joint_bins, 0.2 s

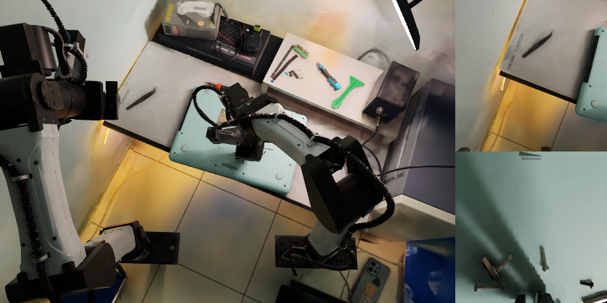R joints 34 105 68 -54 0 -46, 263 -53 40, 0 -1 -100, 99 -16 0, 11. L joints 13 76 98 -85 6 12, 269 275 313, 46 0 -89, 0 -100 0, 94. Camera -15 10 892, 31 0 -95, 3 -100 1

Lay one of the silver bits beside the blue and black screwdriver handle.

128 129 126 131 128 128 28 128 128 128 128 128 128 255
